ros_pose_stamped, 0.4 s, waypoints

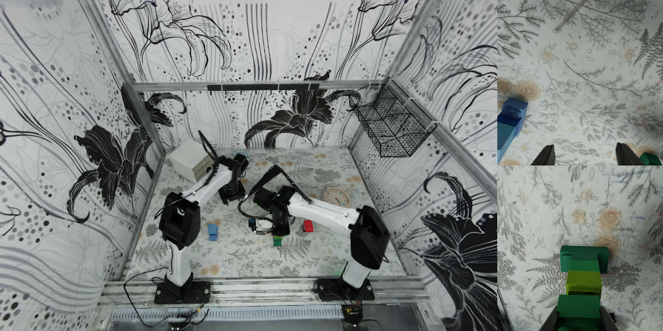R 193 -63 109, -3 -4 -100, 100 0 -3, 31. L 324 123 125, -1 0 -100, 38 -92 0, 46. Camera -119 54 906, 64 0 -77, -2 -100 -1
right_pose: {position: {x: 0.1935, y: -0.0626, z: 0.1094}, orientation: {x: 0.706, y: 0.708, z: -0.023, w: 0.002}}
right_gripper: {position: 0.0306}
left_pose: {position: {x: 0.3240, y: 0.1229, z: 0.1252}, orientation: {x: -0.981, y: -0.195, z: 0.003, w: 0.001}}
left_gripper: {position: 0.0457}

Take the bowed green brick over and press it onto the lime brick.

right_pose: {position: {x: 0.1960, y: -0.0608, z: 0.1080}, orientation: {x: 0.706, y: 0.708, z: -0.019, w: 0.002}}
right_gripper: {position: 0.0000}
left_pose: {position: {x: 0.3240, y: 0.1229, z: 0.1252}, orientation: {x: -0.981, y: -0.195, z: 0.002, w: 0.001}}
left_gripper: {position: 0.0455}
